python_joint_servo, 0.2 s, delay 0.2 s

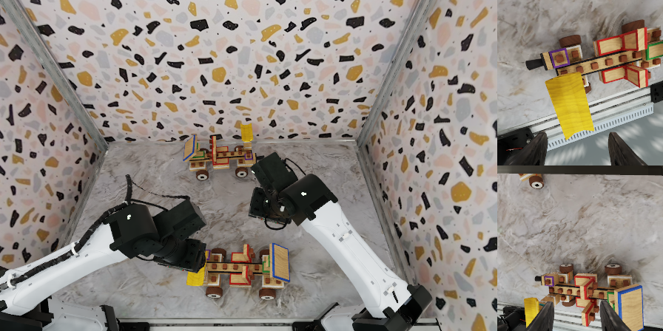R joints 36 79 93 -75 0 46, 249 -121 278, 40 29 -87, -9 -93 -36, 45. L joints -60 82 86 -80 1 -46, 138 57 222, 12 -21 -97, -26 -95 17, 57. Camera -118 -107 907, 63 2 -77, 0 -100 -3
right.servo_j([0.627, 1.385, 1.620, -1.302, -0.003, 0.802])
right.gripper.move(0.045)
left.servo_j([-1.049, 1.434, 1.504, -1.396, 0.014, -0.797])
left.gripper.move(0.057)

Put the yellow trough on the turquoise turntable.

right.gripper.move(0.046)
left.servo_j([-1.043, 1.434, 1.509, -1.385, 0.024, -0.785])
left.gripper.move(0.058)
